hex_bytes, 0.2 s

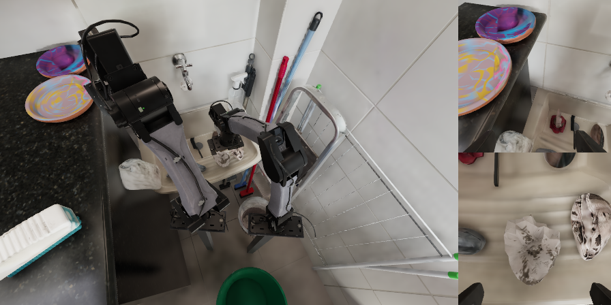R -3 780 478, -9 99 13, 93 4 36, 92. L -253 348 382, -55 49 68, 78 0 63, 69. Camera 1055, 2 86 51, 100 -2 0

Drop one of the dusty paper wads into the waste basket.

7F48008287FA7F67EF00081080180E7FC7DF80C3F2
